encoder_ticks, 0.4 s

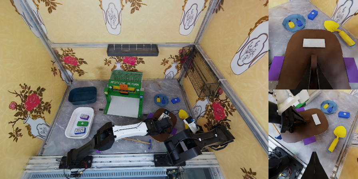R joints -75 70 53 -88 -39 -114, 136 -404 157, 56 36 -75, 54 -84 1, 0. L joints -76 142 124 -32 -25 -29, 227 -282 89, 55 -45 -70, -62 -78 1, 12. Camera -130 -64 895, 64 -2 -77, -2 -100 1
1191,2850,2656,1045,1603,754,0,1189,3666,3458,1679,1769,1723,12

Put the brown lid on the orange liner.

1191,2850,2656,1045,1603,754,0,1190,3669,3461,1674,1773,1722,33
